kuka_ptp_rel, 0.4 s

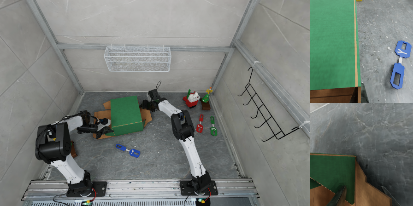R joints 25 145 120 -25 -21 31, 546 20 39, 39 58 -71, 16 -81 -57, 48. L joints 10 102 58 -47 60 93, 311 213 83, 14 -85 -50, -99 -15 -2, 3. Camera -124 -42 876, 65 -2 -76, -1 -100 2

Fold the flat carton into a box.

R: PTP_REL {A1 -0.04, A2 -0.05, A3 0.01, A4 -0.06, A5 0.25, A6 -0.02}
R: GRIP(47.6)
L: PTP_REL {A1 -0.03, A2 -0.03, A3 0.22, A4 -0.33, A5 -0.04, A6 0.33}
L: GRIP(0.0)
